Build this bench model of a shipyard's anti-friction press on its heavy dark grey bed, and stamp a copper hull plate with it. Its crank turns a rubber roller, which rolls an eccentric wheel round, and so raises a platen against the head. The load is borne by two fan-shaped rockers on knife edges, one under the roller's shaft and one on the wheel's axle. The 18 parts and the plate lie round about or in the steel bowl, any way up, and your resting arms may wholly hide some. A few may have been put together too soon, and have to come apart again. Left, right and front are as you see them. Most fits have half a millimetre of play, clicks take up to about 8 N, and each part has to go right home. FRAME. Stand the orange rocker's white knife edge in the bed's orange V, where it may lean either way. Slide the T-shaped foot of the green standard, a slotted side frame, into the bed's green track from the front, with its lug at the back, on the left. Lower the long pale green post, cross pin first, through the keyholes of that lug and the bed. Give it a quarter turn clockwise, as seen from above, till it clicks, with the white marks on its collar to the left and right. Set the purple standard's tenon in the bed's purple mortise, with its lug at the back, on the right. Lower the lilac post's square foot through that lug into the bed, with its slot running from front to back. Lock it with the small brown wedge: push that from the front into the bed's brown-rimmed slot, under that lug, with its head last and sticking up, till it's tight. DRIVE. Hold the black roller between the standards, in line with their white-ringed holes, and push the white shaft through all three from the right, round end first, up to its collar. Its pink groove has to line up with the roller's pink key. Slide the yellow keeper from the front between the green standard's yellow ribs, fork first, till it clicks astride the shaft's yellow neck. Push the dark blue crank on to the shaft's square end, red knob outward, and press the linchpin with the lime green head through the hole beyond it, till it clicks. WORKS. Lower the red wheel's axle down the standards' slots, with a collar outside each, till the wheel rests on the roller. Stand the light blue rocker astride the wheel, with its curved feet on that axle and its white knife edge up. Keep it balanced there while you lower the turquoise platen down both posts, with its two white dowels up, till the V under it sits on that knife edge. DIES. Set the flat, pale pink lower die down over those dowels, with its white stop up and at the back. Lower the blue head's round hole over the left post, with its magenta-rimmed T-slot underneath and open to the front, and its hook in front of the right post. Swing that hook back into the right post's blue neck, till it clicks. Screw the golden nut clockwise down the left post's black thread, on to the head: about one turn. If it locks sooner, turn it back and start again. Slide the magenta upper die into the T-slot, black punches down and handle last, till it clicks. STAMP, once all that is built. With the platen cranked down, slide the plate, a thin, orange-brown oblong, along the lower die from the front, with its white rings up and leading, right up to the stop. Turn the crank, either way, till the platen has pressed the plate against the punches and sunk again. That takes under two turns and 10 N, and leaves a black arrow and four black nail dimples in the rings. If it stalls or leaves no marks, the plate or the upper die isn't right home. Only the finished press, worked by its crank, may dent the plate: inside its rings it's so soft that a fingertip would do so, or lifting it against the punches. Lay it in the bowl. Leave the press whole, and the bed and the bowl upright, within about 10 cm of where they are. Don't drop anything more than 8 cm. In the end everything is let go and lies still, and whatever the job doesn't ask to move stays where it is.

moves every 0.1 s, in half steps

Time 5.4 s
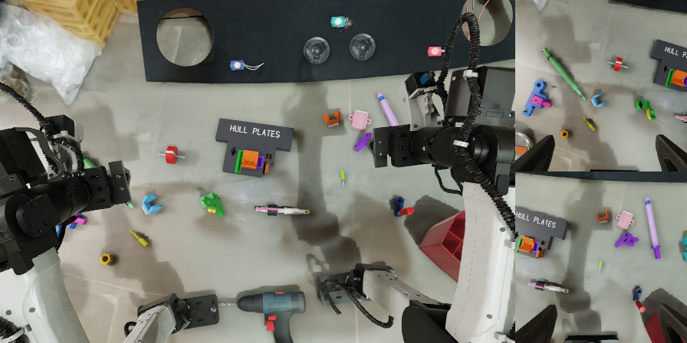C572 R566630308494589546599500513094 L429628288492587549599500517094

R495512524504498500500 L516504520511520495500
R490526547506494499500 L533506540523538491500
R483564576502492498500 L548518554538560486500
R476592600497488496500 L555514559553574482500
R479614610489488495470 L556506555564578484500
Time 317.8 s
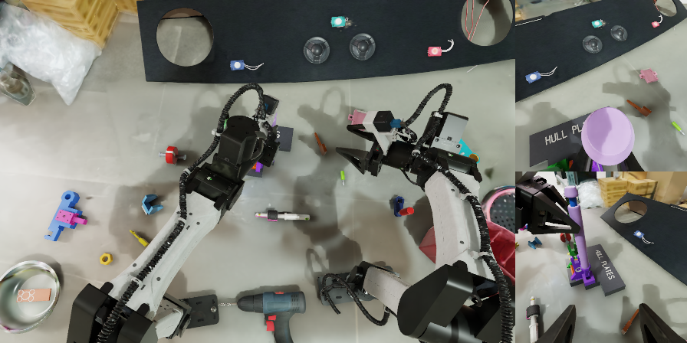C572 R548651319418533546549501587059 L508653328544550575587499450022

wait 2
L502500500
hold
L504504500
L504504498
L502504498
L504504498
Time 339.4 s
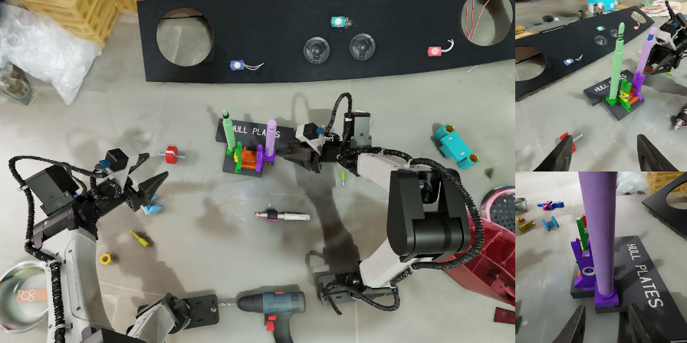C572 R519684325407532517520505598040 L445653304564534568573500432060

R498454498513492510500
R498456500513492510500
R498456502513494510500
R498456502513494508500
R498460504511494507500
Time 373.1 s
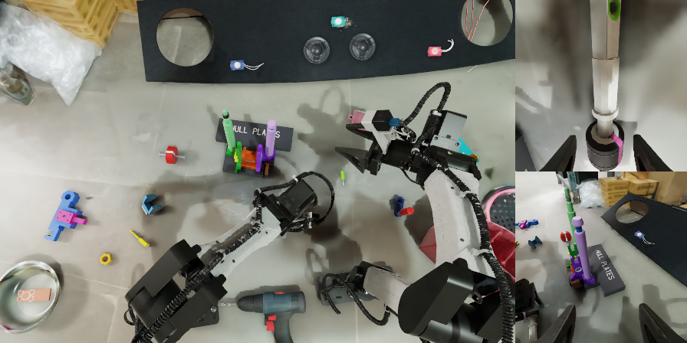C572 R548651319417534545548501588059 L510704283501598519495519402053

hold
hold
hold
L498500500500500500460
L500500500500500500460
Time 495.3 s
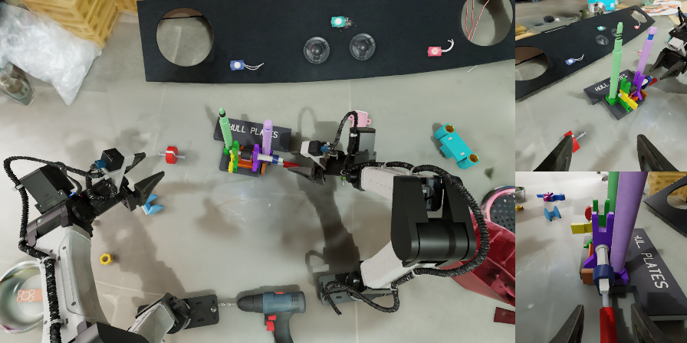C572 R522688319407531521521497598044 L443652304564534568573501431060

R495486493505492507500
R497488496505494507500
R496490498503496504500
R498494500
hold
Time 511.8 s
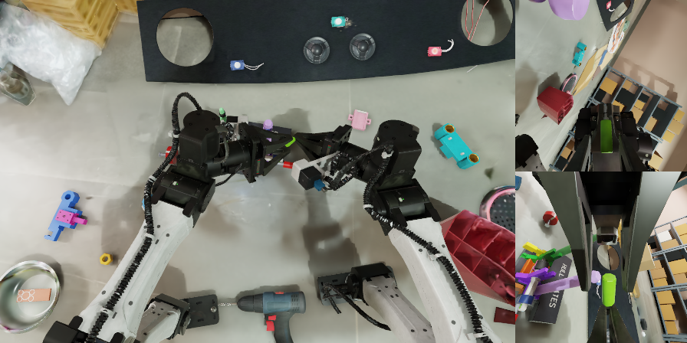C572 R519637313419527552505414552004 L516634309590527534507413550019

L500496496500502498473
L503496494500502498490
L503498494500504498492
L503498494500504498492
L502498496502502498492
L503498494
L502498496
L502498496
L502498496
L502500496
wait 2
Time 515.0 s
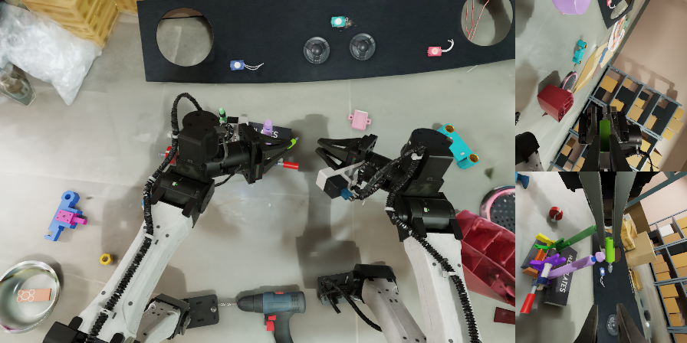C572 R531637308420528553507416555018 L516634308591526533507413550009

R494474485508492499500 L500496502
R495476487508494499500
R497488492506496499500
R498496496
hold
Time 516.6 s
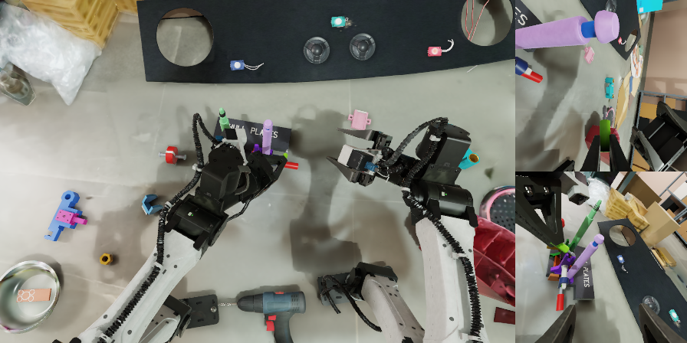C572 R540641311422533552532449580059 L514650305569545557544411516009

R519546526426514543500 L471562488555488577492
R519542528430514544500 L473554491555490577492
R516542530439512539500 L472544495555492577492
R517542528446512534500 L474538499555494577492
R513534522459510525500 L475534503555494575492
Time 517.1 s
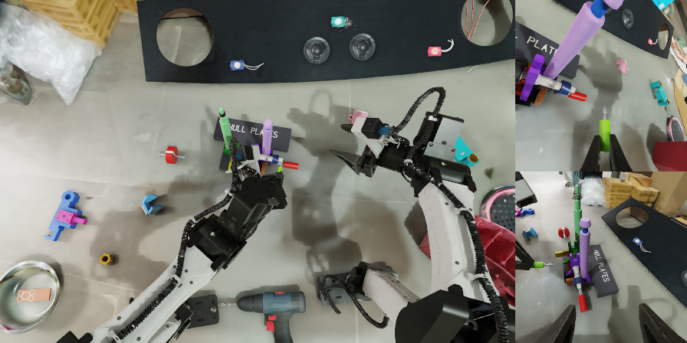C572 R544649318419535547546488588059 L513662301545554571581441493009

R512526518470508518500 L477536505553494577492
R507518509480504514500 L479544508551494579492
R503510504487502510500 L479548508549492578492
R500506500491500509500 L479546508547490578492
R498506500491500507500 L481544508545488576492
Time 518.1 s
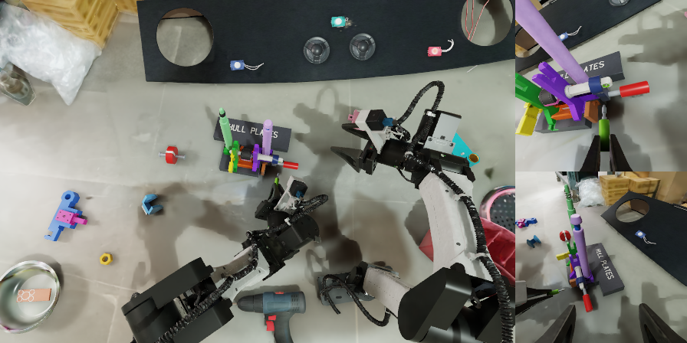C572 R545652320418535545549500587059 L512690302496541591589542485009

L495528524518486532492
L506498533515490512492
L508486535512494501492
L500484530508494497492
L493488525506492497492
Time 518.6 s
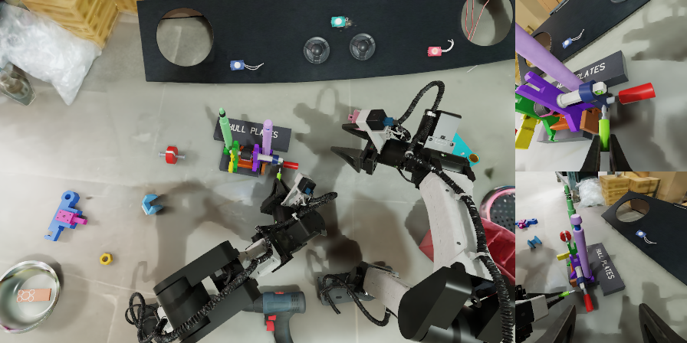C572 R545652320418535545549501587059 L514692307491536593585552489009

L492496515504494498492
L495498507504496498492
L496500502
L496500502
L496500502502496496492
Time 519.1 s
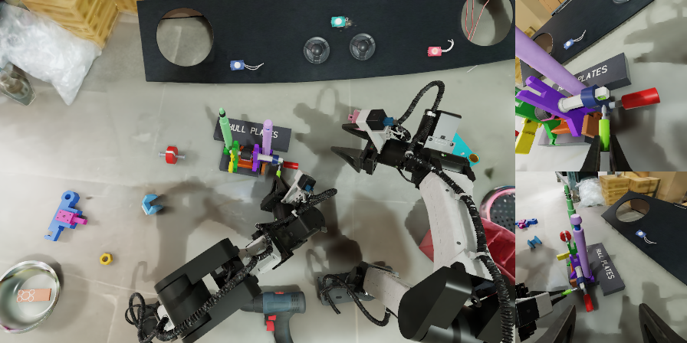C572 R545652320418535545549501587059 L514692308490535593585552489009

L496500502502496496492
L494500501502496496492
L496498502
L494498501
L494500499
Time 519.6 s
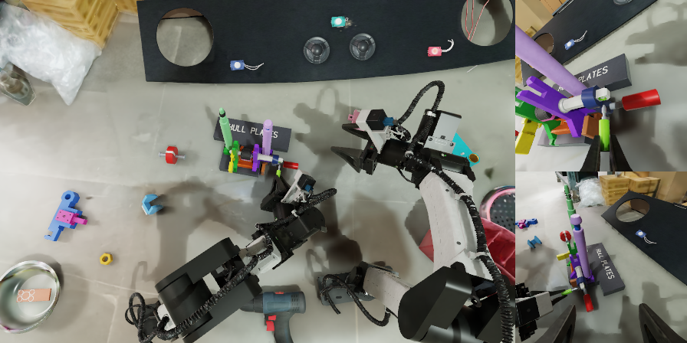C572 R545652320418535545549501587059 L514692309490534593585552490009

L496500500
L496502498
hold
hold
L498504498
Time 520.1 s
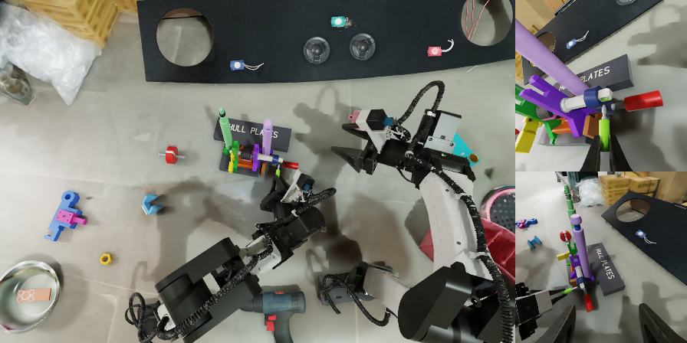C572 R546652320418535545549501587059 L514691309489534593586550492009

L498504498
L498504498498500502492
L498504498
L498504500
L500504500496498503492
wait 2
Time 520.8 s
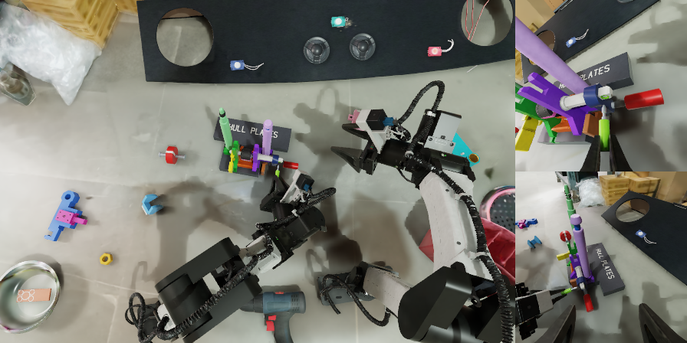C572 R546652320418535545549501587059 L513692308488535593586551492009

L503498504
L505496507
L505496511
L503498510
L503498512
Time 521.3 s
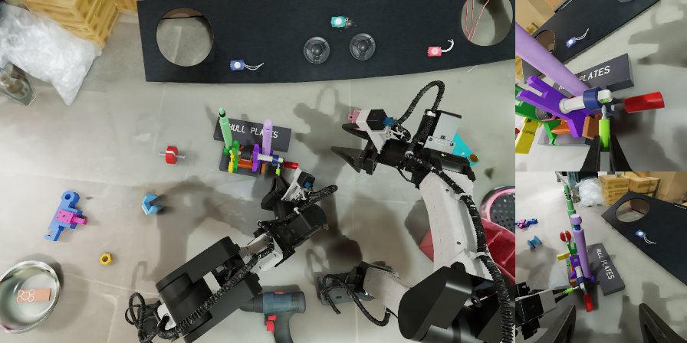C572 R546652320418535545549501587059 L514692310487535593586551492009

L505498513
L506498513
L505498513
L505500509
L505500507
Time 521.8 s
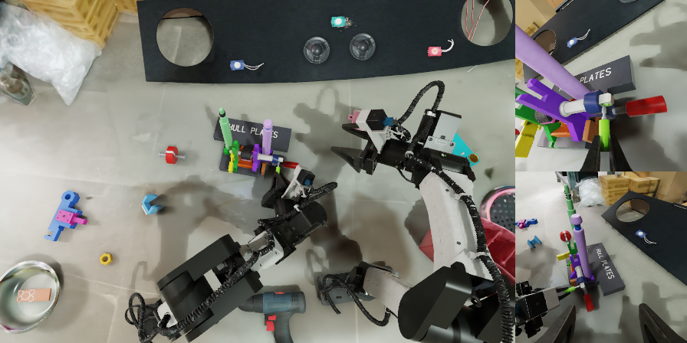C572 R546652320418535545549501587059 L514691311487535593586550493009

L505500507
L505500507
L503500506
L503500504
L503500504
L503500504
hold
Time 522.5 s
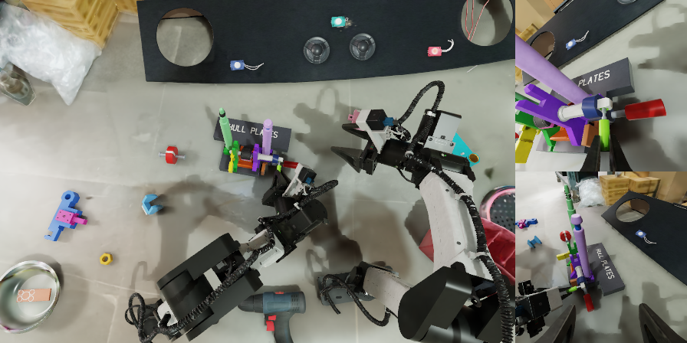C572 R546652320418535545549501587059 L515691312488535593586551492009

L498504498
L498504496
L498504496
L498504496
L498504496
L498502496
L498504496
L499506494498498500492
L501506494
L501506494
L502504498
L502502500498496498492
L502498504
L501494508501496494492
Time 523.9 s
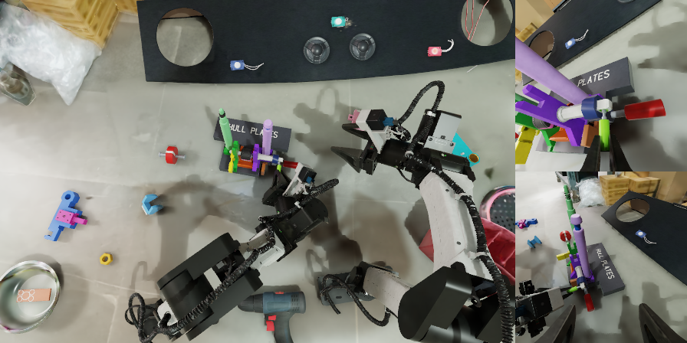C572 R546652320418535545549501587059 L515691312487536592586551492009

L503492512501496494492
L506492513503498492492
L508490517503498492492
L508490519503498492492
L509486523503498490492
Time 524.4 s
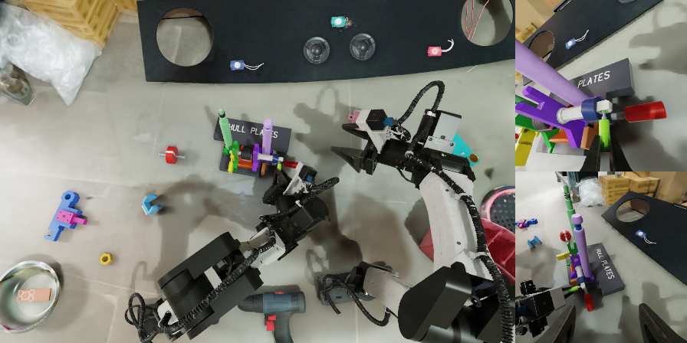C572 R546652320418535545549501587059 L515691313487536592586551492009

L509482525505498489492
L511480526506498487492
L511476528508498487492
L511476528508498487492
L511476528508498487492
L511476526508498487492
L511476526508498487492
L511476526508498487492
L511476526508498487492
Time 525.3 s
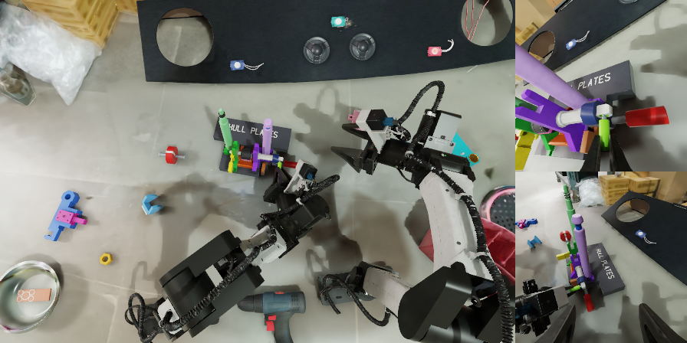C572 R546652320418535545549501587059 L515691315486536592586550493009

L510478519506498487492
L508480513505500489492
L507480511505500491492
L507482509505500491492
L507482509505500491492
L507480509505500491492
L507482509505500491492
L507482509505500491492
L507482509505500491492
L507482509505500491492
L507482509505500491492
L507482509505500491492
L507488505505500493492
L506492501502500496492
L506496499
L504502497502502500492
L504502497502502498522
L504502497502500498522
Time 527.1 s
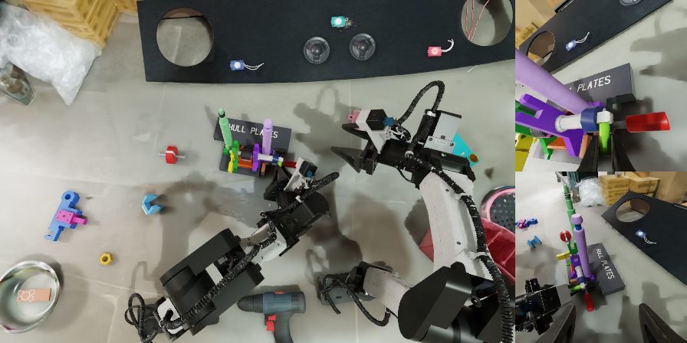C572 R546652320418535545549501587059 L515690316487535593587549494021

L502502496502500500517
L503510488
L500516484495502507500
L500518482495502509500
L494516469493500509500
L487516458493496511500
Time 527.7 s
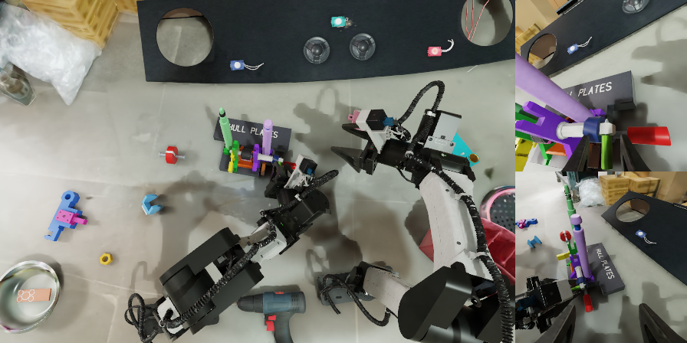C572 R546652320418535545549501587059 L516689317487534593588547495029

L489508440493496511500
L489496426495496509500
L490484432497498506500
L490470446502498502500
L486470468
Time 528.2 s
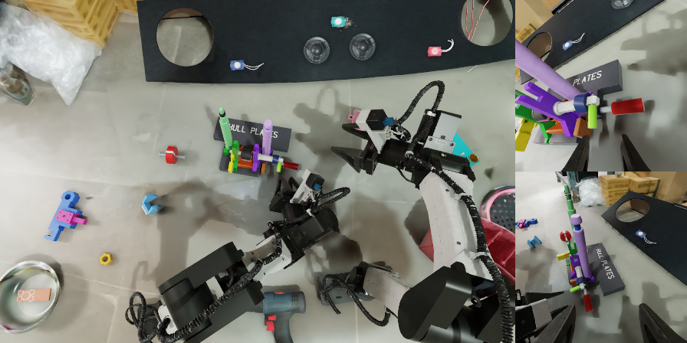C572 R546652320418535545549501587059 L519689307489536593587548492029

L479480477502494502500
L476488483500494504500
L478488483500494504500
L478486483
L480484485
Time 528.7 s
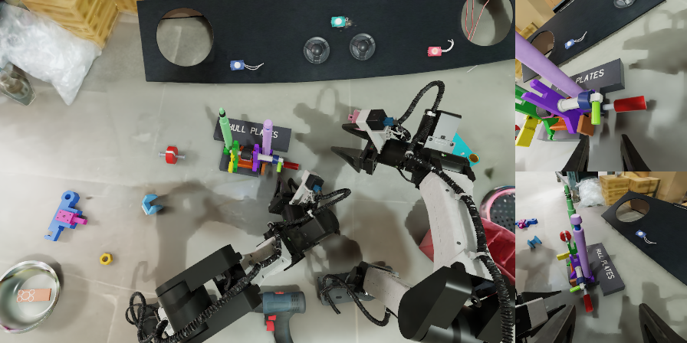C572 R546652320418535545549501587059 L518688306487536592587549493029

L483486488
L489494493
L493502495
L497504496
hold
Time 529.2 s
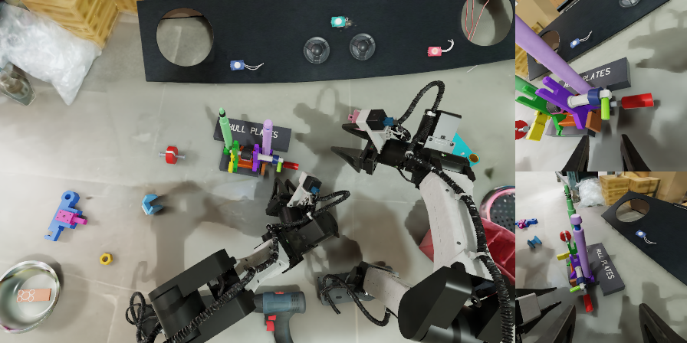C572 R546652320418535545549501587059 L516687305485535592587550495029

hold
hold
hold
L488502486491508505500
L475506473481516510500
L433506470466518514500
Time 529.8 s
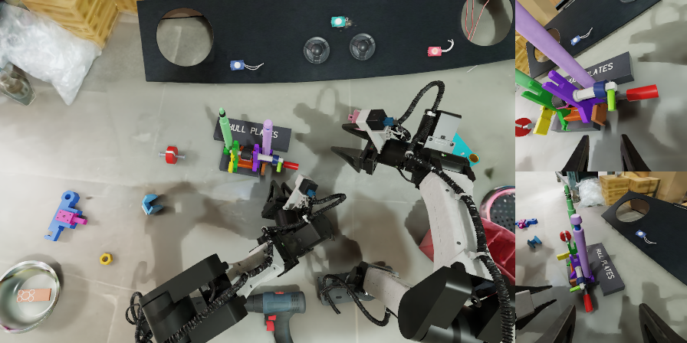C572 R546652320418535545549501587059 L513686302487538591585551491029

L404508478454520515500
L378514491442516511510
L365522500435512508510
L375526503432512500506
L383528502428512493500
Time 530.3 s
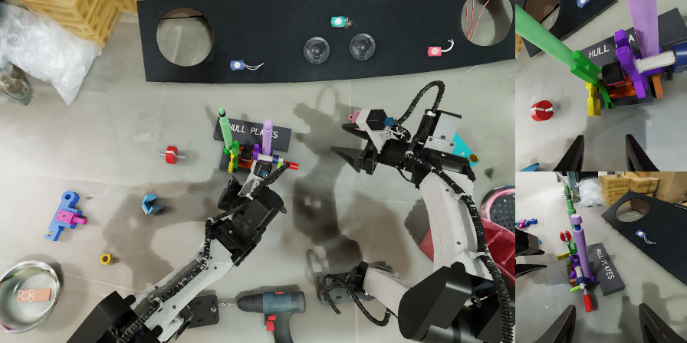C572 R546652320418535545549501587059 L484683304485562577587546480039

L390526509434510480500
L403510520441508469500
L409494537457506458500
L410486547468504452500
L409496555478502453500
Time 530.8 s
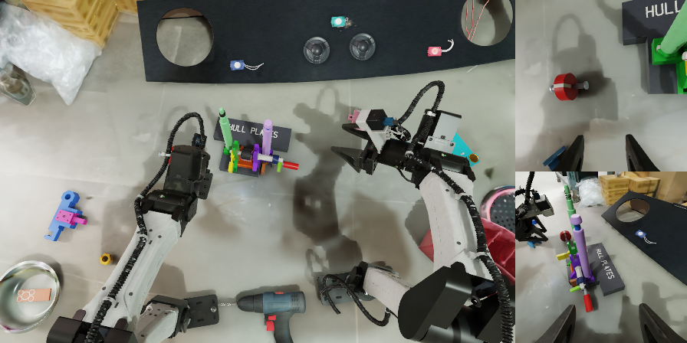C572 R546652320418535545549501587059 L454681311489583555596523485039

L406510561483502454500
L422524559491504461500
L436524561498506468500
L468524550501510476500
L488522547502512482500
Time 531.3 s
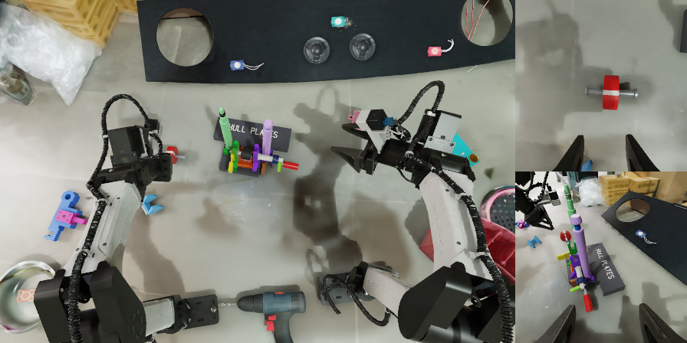C572 R546652320418535545549501587059 L434687317497588547600506495039

L505512539503514488500
L510502535507512491500
L512496534509512491500
L510494531509512491500
L510494531509512491500
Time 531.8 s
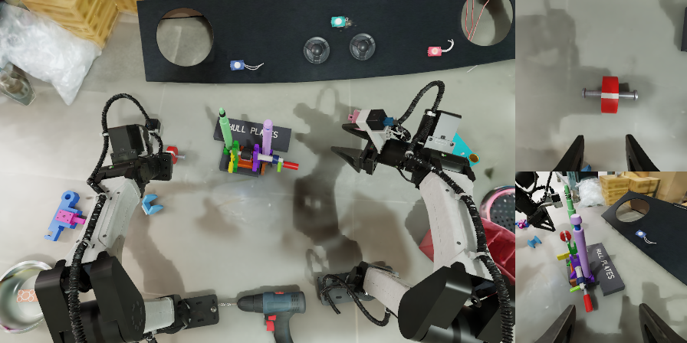C572 R546652320418535545549501587059 L435688318500589546600504493039

L510494531509512493500
L507494527507510493500
L504496521507506495500
L503496512504504497500
L502498504
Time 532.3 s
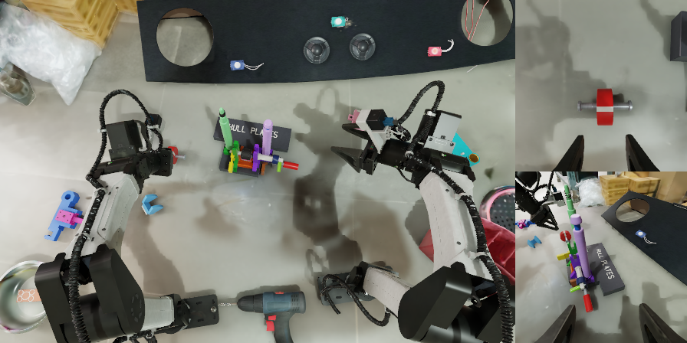C572 R546652320418535545549501587059 L436687322505587549599501488039

hold
hold
hold
hold
L499512512502498502500
L501524526504498502500
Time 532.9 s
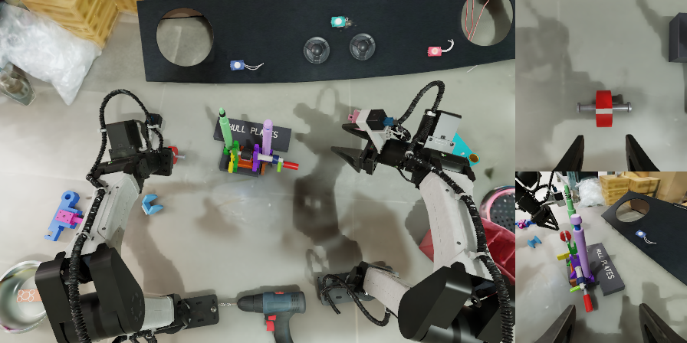C572 R546652320418535545549501587059 L436688323506587550599501488039

L502532531
L503534527
L501526524
L503524523
L506528517500498502500
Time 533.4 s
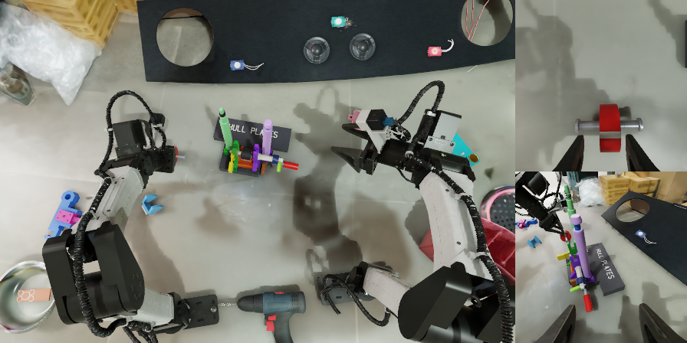C572 R546652320418535545549501587059 L435695327506586550599501488039

L506530513
L505520507
L505508505
L506500503
L506502501
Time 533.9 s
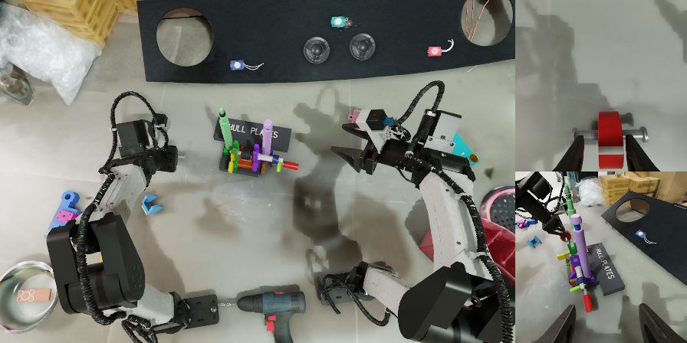C572 R546652320418535545549501587059 L436698328506586550599501487039

L504502498
L504502498
L502502498
L500502498
L498502498
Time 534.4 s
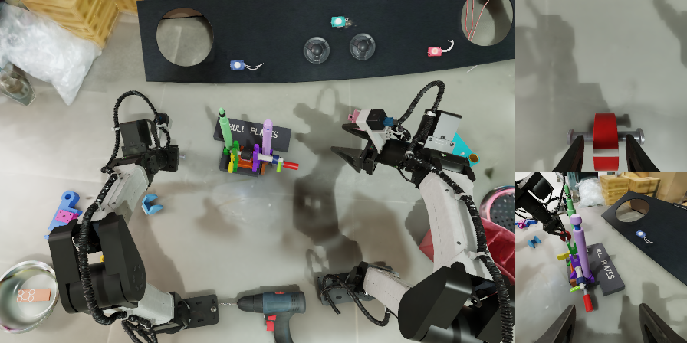C572 R546652320418535545549501587059 L437698329505586550599501488039

L496502498
L498502496
hold
hold
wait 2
L500502496498500500461
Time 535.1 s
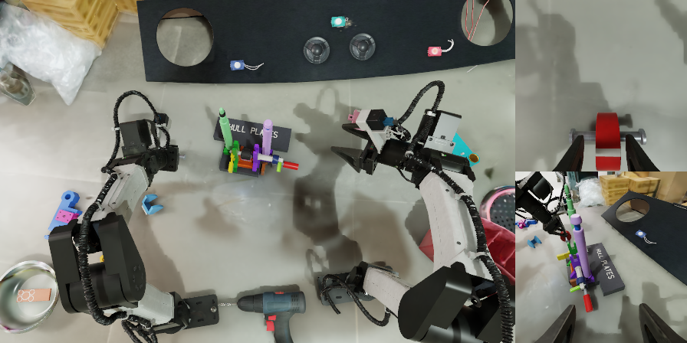C572 R546652320418535545549501587059 L436698329504586550599502489029

L500502496498500500461
L500502496498500500482
L500502496498500500481
L500502496498500500481
L503496490494500497490
L504490482490500497490
L504466482490500497490
L504444482490500497490
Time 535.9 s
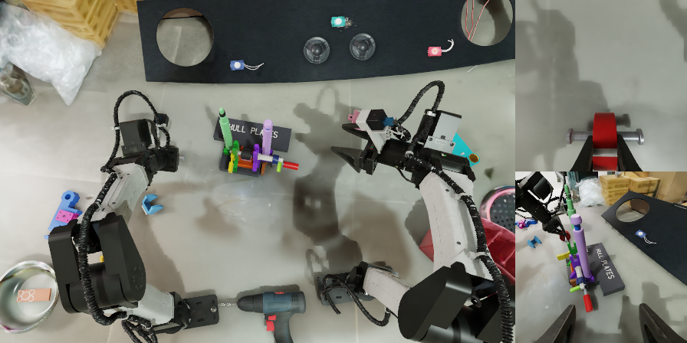C572 R546652320418535545549501587059 L436698327505588547599501489020

L503430494498500500490
L499414510508500501490
L498424516512500501490
L498440514510500501490
L499456508506500501490
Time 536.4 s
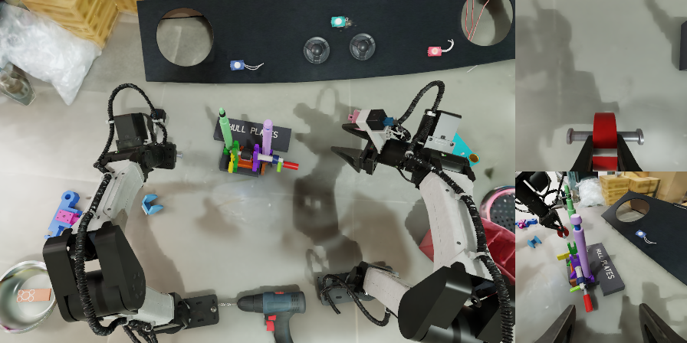C572 R546652320418535545549501587059 L436692327505588547599501489020

L499462506
L499460510508500501490
L499460512508500501490
L499462512508500501490
L499472508506500501490
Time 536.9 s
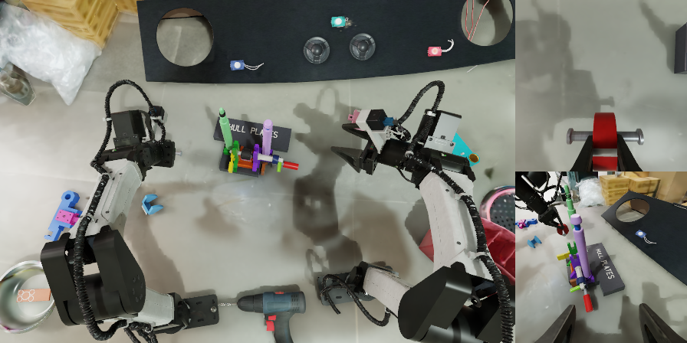C572 R546652320418535545549501587059 L436688328504587549599501489020

L500488502
hold
L502506498
L500504500
L500504500
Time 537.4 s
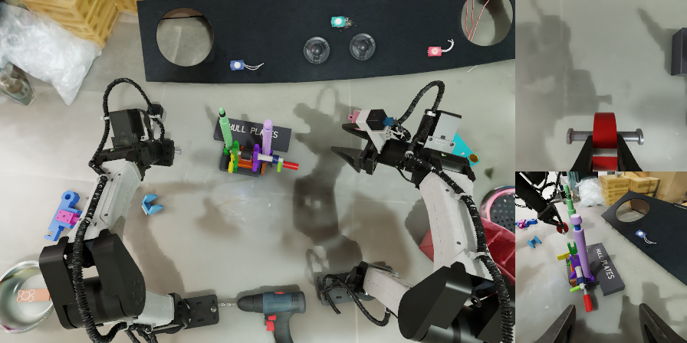C572 R546652320418535545549501587059 L436687328504587549599501489020

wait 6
L503488478494496499490
L506474454486490498490
L532436435484488498490
L559398431488488501490
L590376442496492502490
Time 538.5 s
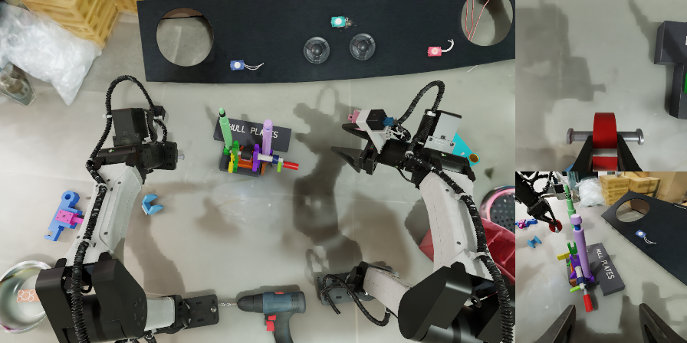C572 R546652320418535545549501587059 L443677321504589545600500492020

L605380448498494504490
L614404457496496502490
L619424464496498503490
L627446485500500502490
L634456504506502501490
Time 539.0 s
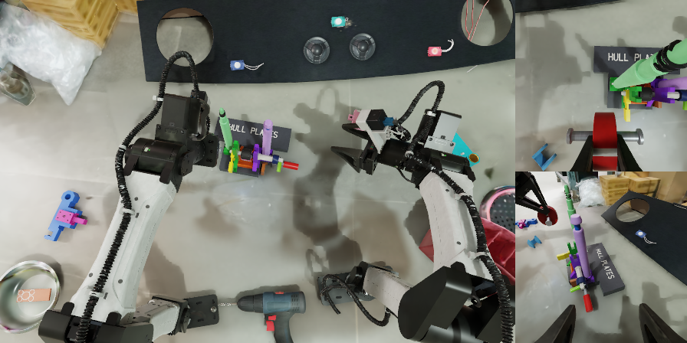C572 R546652320418535545549501587059 L472655318509587549599499484020

L627496530506500499490
L617538552504500500490
L576574556
L548578556503494504490
L517558542508492503490
